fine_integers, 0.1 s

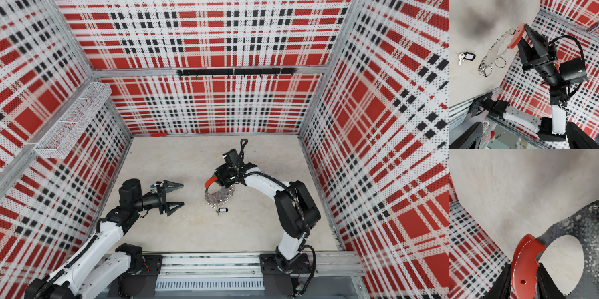R 344 -17 119, 29 61 -74, -65 -45 -62, 28. L 216 118 204, 34 -91 -25, 47 -7 88, 87. Camera -121 -71 894, 64 1 -77, 0 -100 -2
34355,-1746,11899,-21924,9873,-229,2813,21558,11822,20353,16875,7018,-477,8749

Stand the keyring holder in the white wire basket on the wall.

34027,-609,15932,-20731,8715,-560,880,21547,11816,20362,16863,7011,-482,8850
